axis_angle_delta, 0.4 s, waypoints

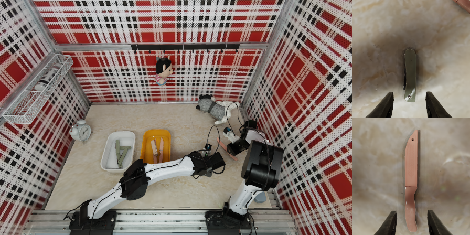R 344 -391 51, 25 16 -96, 52 -85 -1, 42. L 239 -211 61, 43 -18 -88, -37 -93 1, 42. Camera -120 -73 902, 64 0 -77, 0 -100 0

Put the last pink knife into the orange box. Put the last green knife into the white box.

right position: 0.5 0.4 0.4; rotation: 0.68 -0.71 0.20 2.2; gripper: 4.2
left position: -0.4 0.2 -0.6; rotation: 0.98 0.18 0.03 1.7; gripper: 4.3
